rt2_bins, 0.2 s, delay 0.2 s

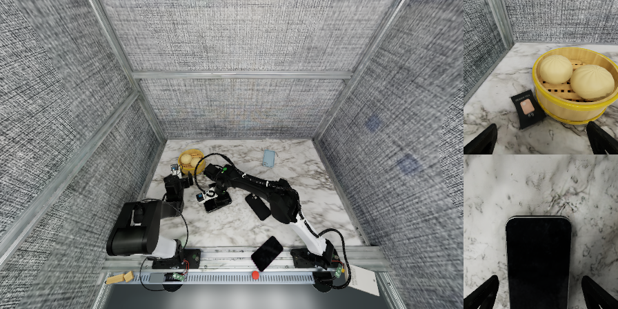R 255 146 39, -11 28 -95, 92 40 2, 89. L 381 352 91, 91 21 -36, 21 -98 -5, 94. Camera -60 64 795, 64 0 -77, -1 -100 0

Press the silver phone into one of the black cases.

0 128 130 127 128 127 128 126 128 128 128 128 128 128 0
